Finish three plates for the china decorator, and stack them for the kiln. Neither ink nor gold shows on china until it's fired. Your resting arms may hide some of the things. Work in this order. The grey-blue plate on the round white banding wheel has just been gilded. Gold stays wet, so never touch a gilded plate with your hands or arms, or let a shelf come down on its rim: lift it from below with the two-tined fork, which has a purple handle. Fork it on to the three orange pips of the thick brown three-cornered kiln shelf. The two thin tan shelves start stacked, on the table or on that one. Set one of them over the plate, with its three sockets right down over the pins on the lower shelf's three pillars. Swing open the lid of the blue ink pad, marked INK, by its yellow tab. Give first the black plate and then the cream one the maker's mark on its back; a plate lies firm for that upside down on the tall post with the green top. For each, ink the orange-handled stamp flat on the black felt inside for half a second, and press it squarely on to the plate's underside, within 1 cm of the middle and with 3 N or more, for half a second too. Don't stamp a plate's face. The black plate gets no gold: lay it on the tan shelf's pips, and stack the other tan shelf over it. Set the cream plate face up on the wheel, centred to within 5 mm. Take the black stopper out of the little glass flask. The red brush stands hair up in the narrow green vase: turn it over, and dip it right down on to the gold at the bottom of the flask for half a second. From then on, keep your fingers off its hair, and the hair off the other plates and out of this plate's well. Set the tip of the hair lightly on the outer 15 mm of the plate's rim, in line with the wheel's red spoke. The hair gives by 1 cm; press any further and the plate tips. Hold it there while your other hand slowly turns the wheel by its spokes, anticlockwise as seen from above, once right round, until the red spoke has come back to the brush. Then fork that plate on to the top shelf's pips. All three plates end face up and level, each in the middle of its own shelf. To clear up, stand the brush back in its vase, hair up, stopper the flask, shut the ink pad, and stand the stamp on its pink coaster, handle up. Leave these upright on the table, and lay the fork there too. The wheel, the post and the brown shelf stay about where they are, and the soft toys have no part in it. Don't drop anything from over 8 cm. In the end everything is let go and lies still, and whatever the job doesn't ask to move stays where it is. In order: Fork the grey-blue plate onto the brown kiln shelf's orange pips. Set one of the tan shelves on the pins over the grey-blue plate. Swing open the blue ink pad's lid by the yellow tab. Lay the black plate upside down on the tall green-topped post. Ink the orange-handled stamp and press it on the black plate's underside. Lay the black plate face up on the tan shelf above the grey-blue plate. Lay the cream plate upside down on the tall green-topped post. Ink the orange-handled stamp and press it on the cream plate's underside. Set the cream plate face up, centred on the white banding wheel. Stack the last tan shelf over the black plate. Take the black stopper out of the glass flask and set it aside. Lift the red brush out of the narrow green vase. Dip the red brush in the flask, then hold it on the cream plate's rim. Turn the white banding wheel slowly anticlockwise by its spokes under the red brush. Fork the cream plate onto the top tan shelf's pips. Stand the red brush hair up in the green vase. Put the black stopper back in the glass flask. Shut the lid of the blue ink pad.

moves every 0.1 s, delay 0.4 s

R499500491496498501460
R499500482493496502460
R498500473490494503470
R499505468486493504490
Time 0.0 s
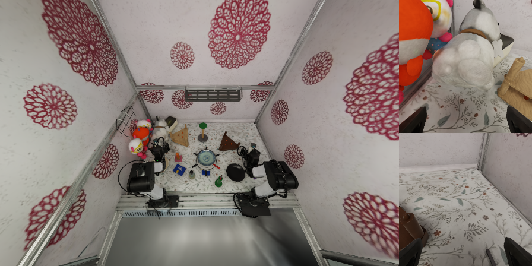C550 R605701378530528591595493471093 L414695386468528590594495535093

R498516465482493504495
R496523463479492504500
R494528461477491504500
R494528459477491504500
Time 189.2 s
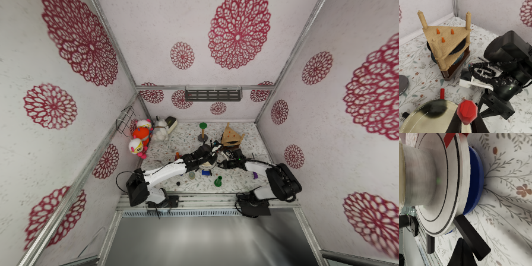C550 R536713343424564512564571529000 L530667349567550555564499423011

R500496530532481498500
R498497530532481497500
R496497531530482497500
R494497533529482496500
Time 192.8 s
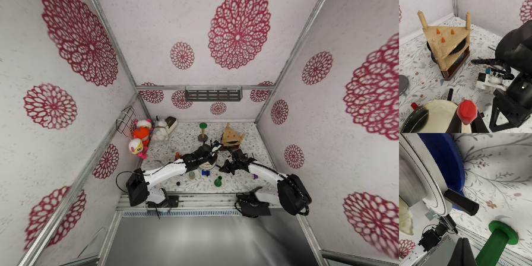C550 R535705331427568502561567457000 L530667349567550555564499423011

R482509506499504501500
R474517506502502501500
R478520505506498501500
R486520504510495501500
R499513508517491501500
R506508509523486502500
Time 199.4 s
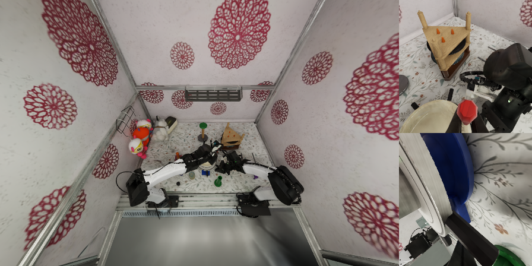C550 R529712334426567504564572473000 L530667349567550555564499423011

R510501513530479501500
R509501515530480501500
R508499517531480501500
R506498520531480501500
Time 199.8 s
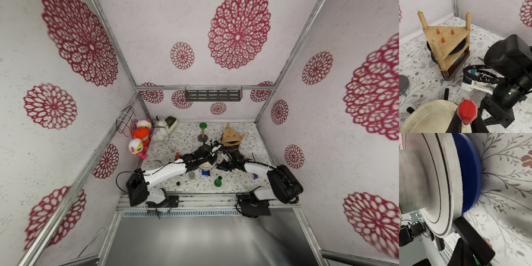C550 R533712339425565509566575503000 L530667349567550555564499423011

R505496523532480500500
R503494526532480500500
R502493527533481499500
R501493528532481499500
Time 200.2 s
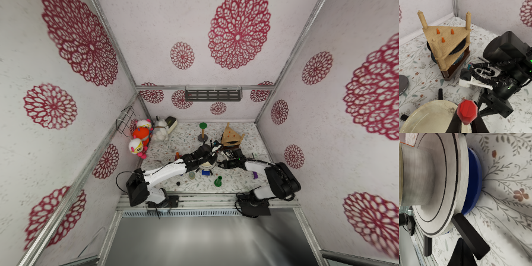C550 R536713344424564512564570533000 L530667349567550555564499423011

R499493529532481498500
R498494532531481498500
R495494532530482498500
R493495531528483497500
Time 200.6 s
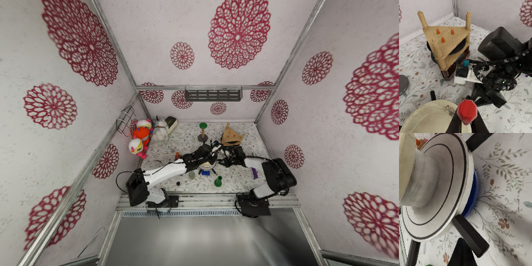C550 R538714351423562516558556560000 L530667349567550555564499423011

R497490521521487499500
R502484512515491500500
R517478494505497503500
R529474479496502505500
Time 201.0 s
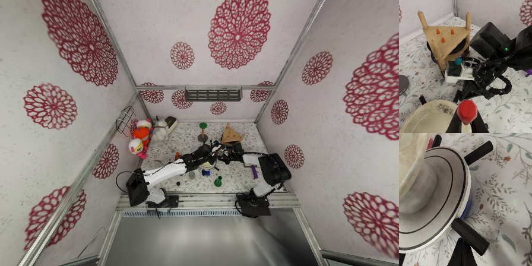C550 R537713360423561519548535580000 L530667349567550555564499423011

R533473469487507507500
R529481461479511508500
R513496451465516510500
R502506445455521511500
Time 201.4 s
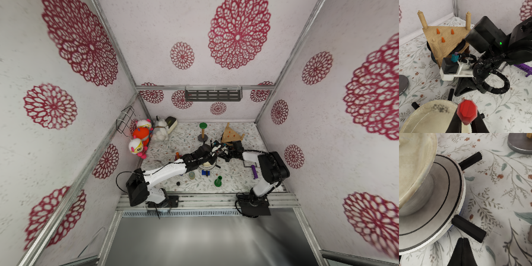C550 R539710365423560522544524587000 L530667349567550555564499423011

R494507447450525511500
R490504452449527511500
R487502460450529509500
R487503464450530506500
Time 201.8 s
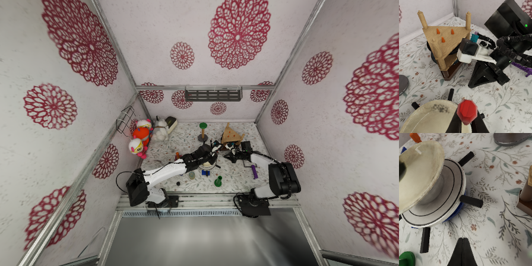C550 R548703357423560523554540575000 L530667349567550555564499423011

R486504468451531503500
R485505472451532502500
R485506476455530500500
R486507480458529498500
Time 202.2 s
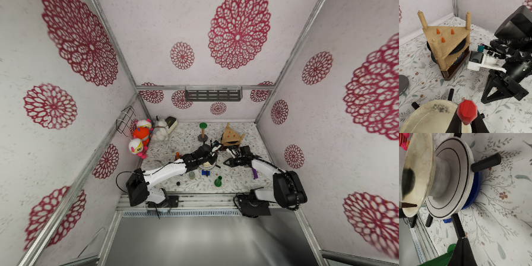C550 R544704343423562514562570534000 L530667349567550555564499423011

R490506485468522497500
R493504490478516498500
R497501497487510499500
R499500500493506500500
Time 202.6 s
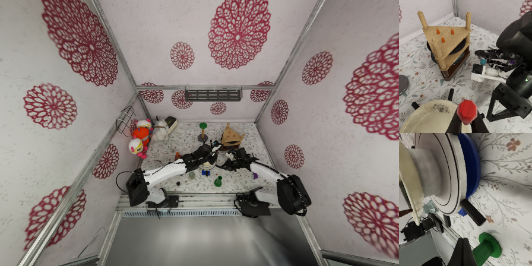C550 R538704334424565506564575485000 L530667349567550555564499423011

R500499501497504500500
hold
hold
hold
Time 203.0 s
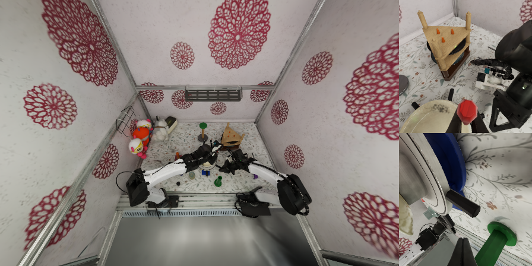C550 R535705331427568501562567460000 L530667349567550555564499423011

hold
R497498501497503500500
R494498502494507500500
R485505504496506501500
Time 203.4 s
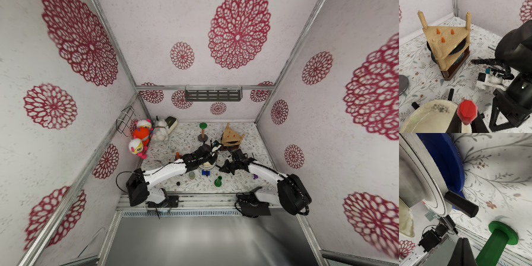C550 R535705331427568502561566456000 L530667349567550555564499423011

R477512507499504502500
R476518507503500502500
R480523504506497501500
R493518506513492501500
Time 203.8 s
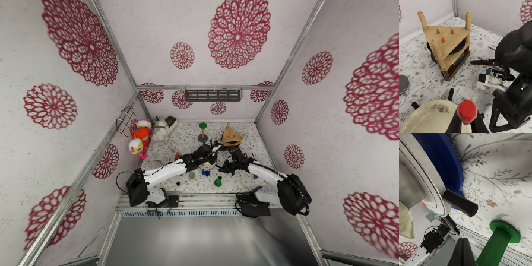C550 R534705330427569501560564452000 L530667349567550555564499423011

R502511509520487502500
R509505512525483503500
R513504513528481503500
R513504512528480502500
